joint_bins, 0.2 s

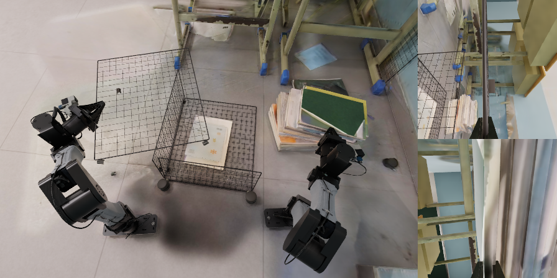R joints -36 50 15 25 -13 88, 280 -466 197, 91 -38 -18, -17 8 -98, 10. L joints 36 87 48 40 76 -91, 379 377 284, 75 -66 0, 1 1 100, 3. Camera -128 19 960, 46 -3 -89, -5 -100 0

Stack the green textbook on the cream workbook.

127 121 141 108 126 128 0 128 128 128 128 128 128 0
